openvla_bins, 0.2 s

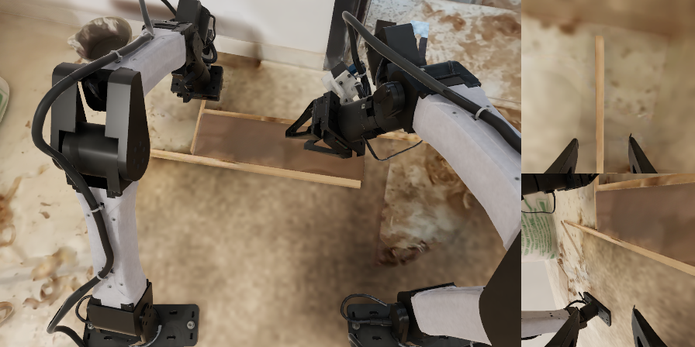R 68 -58 614, -71 18 68, 69 36 62, 45. L -125 -179 842, 7 15 99, 99 11 -9, 44. Camera 704, -5 -39 -92

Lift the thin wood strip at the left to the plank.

128 128 128 128 128 128 127 128 128 128 128 128 128 128
